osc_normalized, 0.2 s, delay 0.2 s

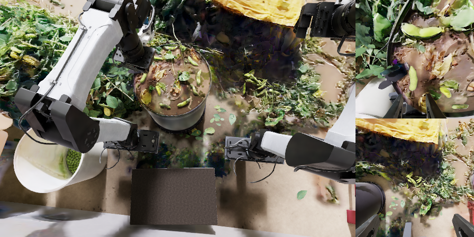R 276 -283 503, 47 -2 -88, -4 -100 0, 95. L 210 176 369, -2 0 -100, -23 -97 0, 32. Camera -71 5 927, 22 7 -97, 9 -99 -6

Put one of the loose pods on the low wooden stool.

[0.000, 0.000, 0.000, 0.000, 0.000, 0.000, -1.00, -0.005, 0.004, -0.034, 0.001, 0.001, 0.004, 0.34]
